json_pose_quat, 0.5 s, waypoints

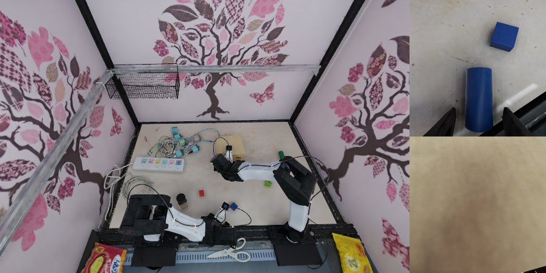R 358 -45 73, 75 -10 -66, -12 -99 2, 94. L 67 16 22, 51 -30 -80, -52 -85 -1, 53. Camera -139 85 884, 65 -1 -76, -2 -100 -1
{"right": {"position": [0.358, -0.045, 0.073], "rotation": [0.033, 0.909, -0.052, 0.413], "gripper": 0.094}, "left": {"position": [0.067, 0.016, 0.022], "rotation": [0.079, 0.913, -0.261, 0.303], "gripper": 0.053}}

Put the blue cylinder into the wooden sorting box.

{"right": {"position": [0.329, -0.049, 0.073], "rotation": [0.025, 0.910, -0.034, 0.412], "gripper": 0.091}, "left": {"position": [0.067, 0.017, 0.022], "rotation": [0.078, 0.913, -0.261, 0.303], "gripper": 0.000}}
